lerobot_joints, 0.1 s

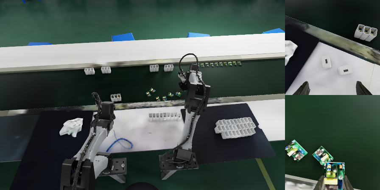R joints -18 135 106 -44 -8 -33, 503 -340 65, 32 3 -95, 27 -96 6, 26. L joints -10 60 30 -21 -25 -25, 281 221 162, 64 31 -70, 41 -91 -3, 66. Camera -157 8 984, 56 -3 -83, -7 -100 -1
{"right_j1.pos": -17.9, "right_j2.pos": 135.2, "right_j3.pos": 105.9, "right_j4.pos": -43.6, "right_j5.pos": -7.5, "right_j6.pos": -33.0, "right_grip.pos": 27, "left_j1.pos": -10.2, "left_j2.pos": 59.6, "left_j3.pos": 30.4, "left_j4.pos": -21.4, "left_j5.pos": -24.9, "left_j6.pos": -25.1, "left_grip.pos": 71}

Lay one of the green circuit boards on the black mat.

{"right_j1.pos": -22.9, "right_j2.pos": 135.7, "right_j3.pos": 107.2, "right_j4.pos": -45.1, "right_j5.pos": -10.1, "right_j6.pos": -37.8, "right_grip.pos": 0, "left_j1.pos": -8.7, "left_j2.pos": 59.1, "left_j3.pos": 31.4, "left_j4.pos": -23.2, "left_j5.pos": -21.5, "left_j6.pos": -23.1, "left_grip.pos": 72}
